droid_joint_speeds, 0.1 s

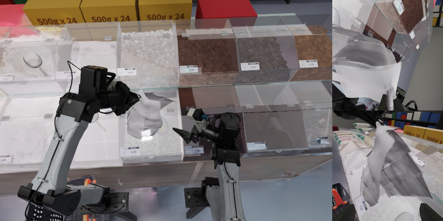R joints -9 40 34 -7 -66 -19, 228 -111 425, 54 84 -9, 84 -53 10, 80. L joints -19 76 96 -61 28 -68, 290 44 503, 46 -67 -58, 35 -47 81, 8. Camera -141 -38 1064, 55 -3 -84, -6 -100 -1

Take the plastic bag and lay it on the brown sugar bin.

[0.56, 0.30, -0.15, 0.84, 0.25, 0.41, 0.13, 0.00, 0.00, 0.00, 0.00, 0.00, 0.00, 1.00]
